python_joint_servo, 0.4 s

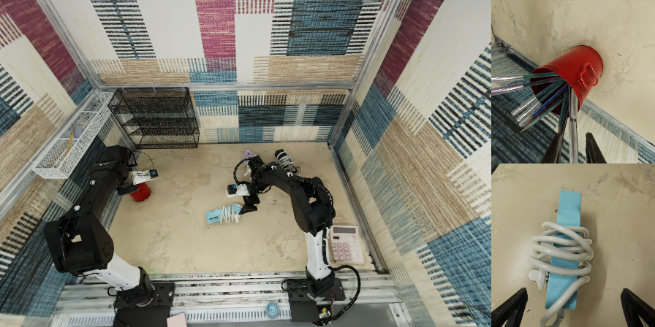R joints 26 117 85 -48 -41 -76, 326 -29 78, -18 65 -74, 97 26 -1, 92. L joints 11 93 77 -48 -14 82, 376 423 167, 36 33 -87, -83 -31 -46, 23. Camera -113 -55 890, 63 -1 -78, -3 -100 -1
right.servo_j([0.451, 2.044, 1.484, -0.840, -0.721, -1.334])
right.gripper.move(0.092)
left.servo_j([0.193, 1.622, 1.352, -0.838, -0.252, 1.427])
left.gripper.move(0.023)

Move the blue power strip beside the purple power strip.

right.servo_j([0.461, 2.012, 1.492, -0.899, -0.765, -1.355])
right.gripper.move(0.093)
left.gripper.move(0.022)
